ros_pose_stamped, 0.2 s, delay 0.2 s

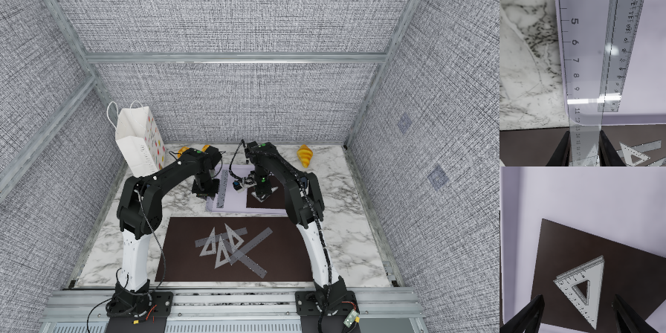R 413 -98 49, -3 2 -100, 97 25 -3, 69. L 372 111 69, -1 -4 -100, -5 -100 4, 27. Camera -126 -52 876, 64 0 -77, -1 -100 0
right_pose: {position: {x: 0.4134, y: -0.0983, z: 0.0490}, orientation: {x: -0.614, y: -0.789, z: 0.001, w: 0.020}}
right_gripper: {position: 0.0692}
left_pose: {position: {x: 0.3722, y: 0.1109, z: 0.0688}, orientation: {x: 0.999, y: -0.024, z: -0.004, w: 0.021}}
left_gripper: {position: 0.0268}

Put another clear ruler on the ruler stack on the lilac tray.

right_pose: {position: {x: 0.3882, y: -0.1280, z: 0.0811}, orientation: {x: -0.629, y: -0.777, z: 0.008, w: 0.020}}
right_gripper: {position: 0.0696}
left_pose: {position: {x: 0.3960, y: 0.0948, z: 0.0675}, orientation: {x: 0.999, y: -0.025, z: -0.005, w: 0.021}}
left_gripper: {position: 0.0158}
